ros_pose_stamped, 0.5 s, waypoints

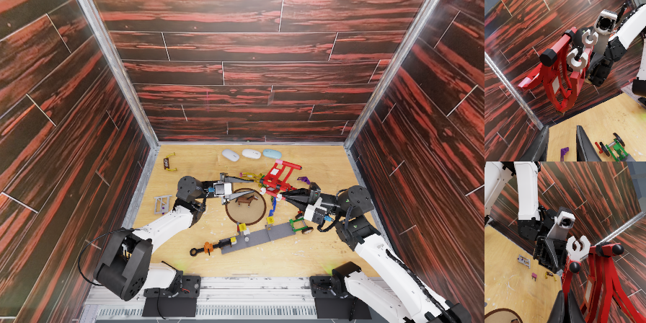R 186 -77 369, 16 98 9, 60 -17 78, 6. L 232 29 346, -3 -98 18, -84 -8 -53, 25. Camera -114 51 911, 62 0 -78, 0 -100 0
right_pose: {position: {x: 0.1857, y: -0.0766, z: 0.3692}, orientation: {x: -0.272, y: -0.616, z: -0.715, w: 0.188}}
right_gripper: {position: 0.0059}
left_pose: {position: {x: 0.2317, y: 0.0285, z: 0.3464}, orientation: {x: 0.297, y: -0.566, z: 0.671, w: 0.377}}
left_gripper: {position: 0.0251}

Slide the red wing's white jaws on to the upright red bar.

right_pose: {position: {x: 0.1044, y: -0.0492, z: 0.3890}, orientation: {x: -0.147, y: -0.592, z: -0.711, w: 0.350}}
right_gripper: {position: 0.0000}
left_pose: {position: {x: 0.1304, y: 0.0466, z: 0.3716}, orientation: {x: 0.124, y: -0.618, z: 0.676, w: 0.382}}
left_gripper: {position: 0.0243}
